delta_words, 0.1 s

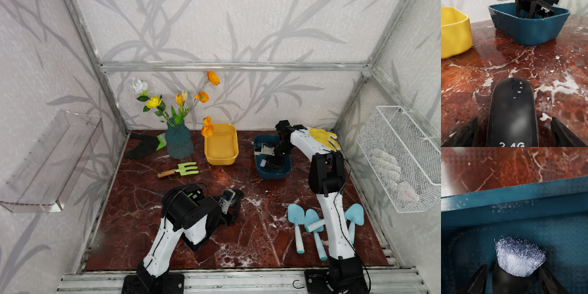R 242 879 665, -36 93 3, 15 2 99, 56. L 57 877 461, 54 33 77, 82 1 -58, 76. Camera 900, 1 75 66, 100 -1 0

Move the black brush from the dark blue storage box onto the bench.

R up 2 away 1 tipaway 0 close 43 L close 42
